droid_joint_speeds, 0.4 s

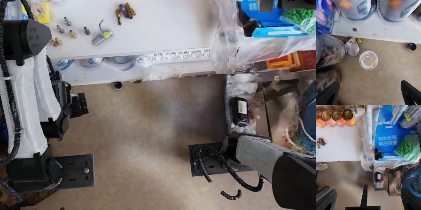R joints -13 76 97 -84 -6 -10, 272 -274 617, 46 0 -89, -2 -100 -1, 94. L joints -3 149 14 73 -7 -8, 225 237 140, 46 10 -88, 13 -99 -4, 93. Camera 7 -12 1021, 20 -6 -98, -9 -100 4

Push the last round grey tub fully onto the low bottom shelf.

done
